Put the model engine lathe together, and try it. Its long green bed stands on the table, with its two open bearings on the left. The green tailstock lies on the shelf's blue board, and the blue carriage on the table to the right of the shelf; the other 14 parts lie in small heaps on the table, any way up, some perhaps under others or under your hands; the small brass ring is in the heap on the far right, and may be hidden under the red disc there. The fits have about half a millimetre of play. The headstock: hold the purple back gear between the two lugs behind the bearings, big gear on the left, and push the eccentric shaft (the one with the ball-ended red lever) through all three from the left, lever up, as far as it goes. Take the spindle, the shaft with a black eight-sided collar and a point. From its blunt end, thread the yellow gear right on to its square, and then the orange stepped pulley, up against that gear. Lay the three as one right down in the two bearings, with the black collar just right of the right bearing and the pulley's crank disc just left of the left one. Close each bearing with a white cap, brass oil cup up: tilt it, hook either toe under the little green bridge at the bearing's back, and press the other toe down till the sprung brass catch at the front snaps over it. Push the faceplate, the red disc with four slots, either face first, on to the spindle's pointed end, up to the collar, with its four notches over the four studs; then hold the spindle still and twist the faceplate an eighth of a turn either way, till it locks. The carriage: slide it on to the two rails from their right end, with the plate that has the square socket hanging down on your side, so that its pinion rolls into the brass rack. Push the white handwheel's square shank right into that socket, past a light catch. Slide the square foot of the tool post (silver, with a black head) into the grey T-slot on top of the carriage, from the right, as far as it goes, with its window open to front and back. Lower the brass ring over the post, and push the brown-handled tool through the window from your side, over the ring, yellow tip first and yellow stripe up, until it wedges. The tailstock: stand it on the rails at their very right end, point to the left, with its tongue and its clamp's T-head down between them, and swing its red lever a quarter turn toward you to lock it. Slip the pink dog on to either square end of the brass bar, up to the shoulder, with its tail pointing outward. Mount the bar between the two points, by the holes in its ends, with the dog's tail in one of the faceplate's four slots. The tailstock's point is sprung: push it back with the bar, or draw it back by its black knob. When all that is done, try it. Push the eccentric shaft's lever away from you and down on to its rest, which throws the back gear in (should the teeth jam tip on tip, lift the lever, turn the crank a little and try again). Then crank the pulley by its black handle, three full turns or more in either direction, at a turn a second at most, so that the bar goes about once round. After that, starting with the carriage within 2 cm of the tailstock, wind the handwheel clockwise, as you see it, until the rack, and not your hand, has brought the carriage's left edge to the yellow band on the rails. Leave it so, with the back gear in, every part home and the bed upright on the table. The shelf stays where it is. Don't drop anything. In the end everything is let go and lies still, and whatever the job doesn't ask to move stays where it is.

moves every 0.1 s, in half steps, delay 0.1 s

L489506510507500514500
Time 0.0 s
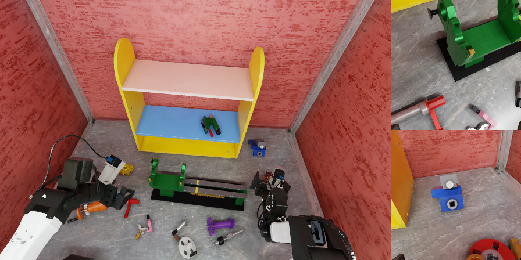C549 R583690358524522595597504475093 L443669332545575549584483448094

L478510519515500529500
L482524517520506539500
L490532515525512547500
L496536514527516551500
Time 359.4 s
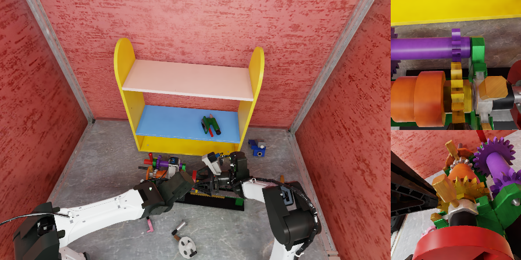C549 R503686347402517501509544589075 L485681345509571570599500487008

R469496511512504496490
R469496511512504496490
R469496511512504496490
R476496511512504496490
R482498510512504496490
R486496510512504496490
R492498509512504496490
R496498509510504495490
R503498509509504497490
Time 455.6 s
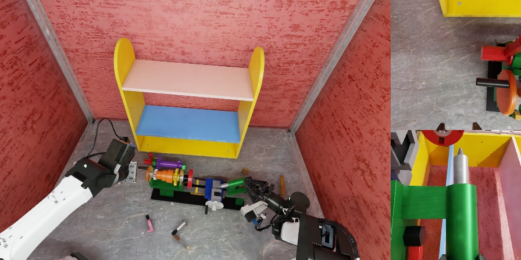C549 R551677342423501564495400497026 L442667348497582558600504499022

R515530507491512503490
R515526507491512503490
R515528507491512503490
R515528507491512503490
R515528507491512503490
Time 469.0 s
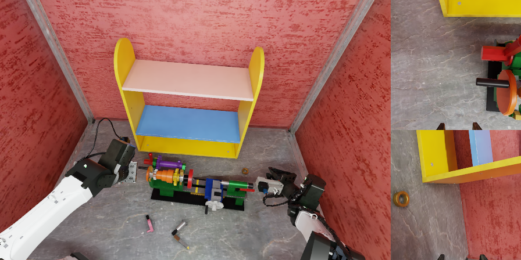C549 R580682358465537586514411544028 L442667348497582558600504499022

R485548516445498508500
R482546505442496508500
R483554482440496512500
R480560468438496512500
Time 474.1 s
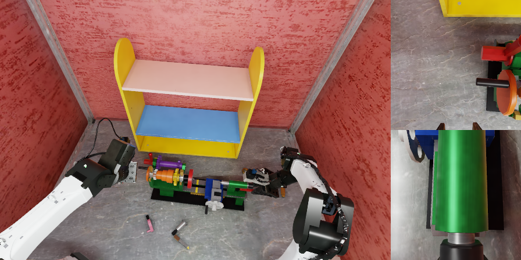C549 R563695342444583506509499600028 L442667348497582558600504499022

R499512497
R500508500
hold
hold
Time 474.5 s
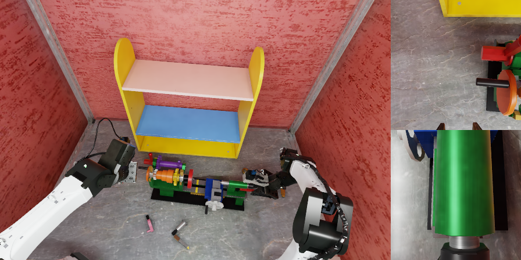C549 R563697341444583506510500599028 L442667348497582558600504499022

hold
hold
R498500499500500500472
R498498499500500500472
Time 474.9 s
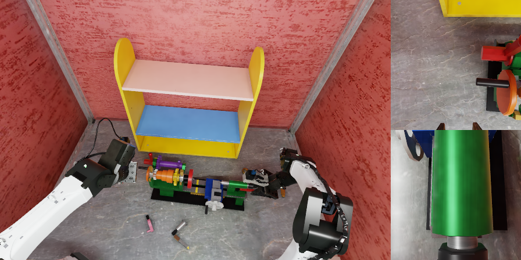C549 R563697341444583506510500599011 L442667348497582558600504499022

R498498499502500501490
R499498502502500501493
R499498502502500501493
R499498502502500501493
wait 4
R505498510503506499493
R510500518503512499493
R513498518504528500493
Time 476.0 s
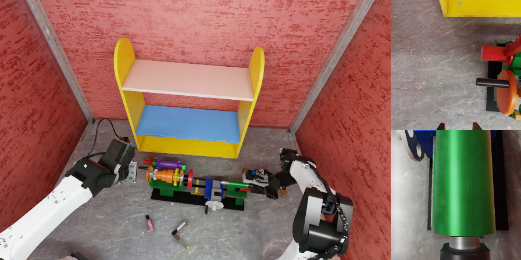C549 R563697341444582506511500599008 L442667348497582558600504499022

R513498518504542500493
R511498509504554500493
R511498509503560499493
R508498505503562499493
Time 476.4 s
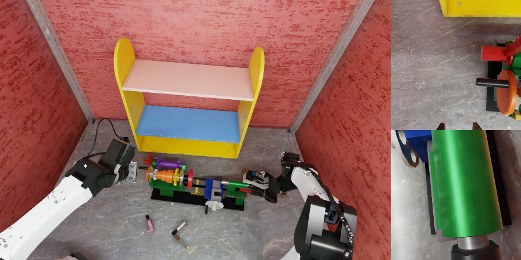C549 R563697339445582516529500596008 L442667348497582558600504499022

R506496506500564500493
R507496504498564499493
R508496505498568499493
R509496504497570498493
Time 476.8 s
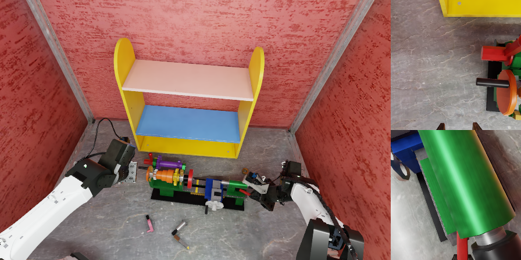C549 R561697335450581530552501585008 L442667348497582558600504499022

R511498502497572498493
R512498503497572498493
R513498501497574498493
R515498503497574498493
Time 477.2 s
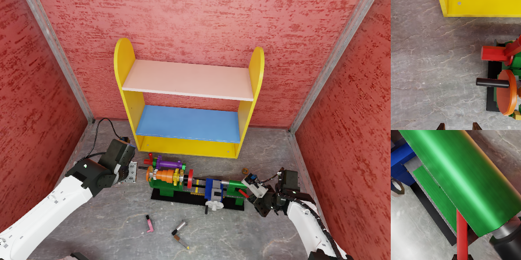C549 R559697332460582542573501568008 L442667348497582558600504499022

R516500501497576498493
R516500501497578498493
R516500501499580497493
R516500501499578497493
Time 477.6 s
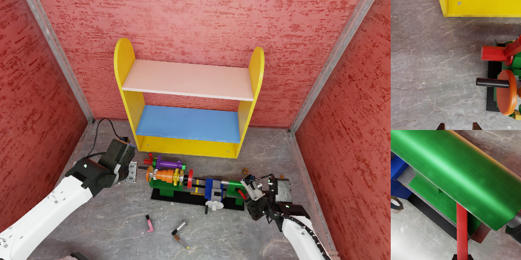C549 R556697330472582550588501547008 L442667348497582558600504499022

R516500501501578498493
R516500501501576498493
R516500501503576499493
R518500502503576499493
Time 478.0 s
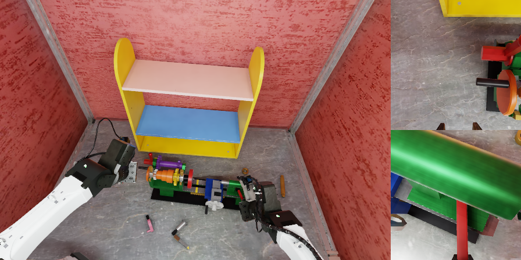C549 R552697329486582555597501523008 L442667348497582558600504499022

R517500499503576499493
R514500500503576499493
R513500499502576501493
R510500499500560500493
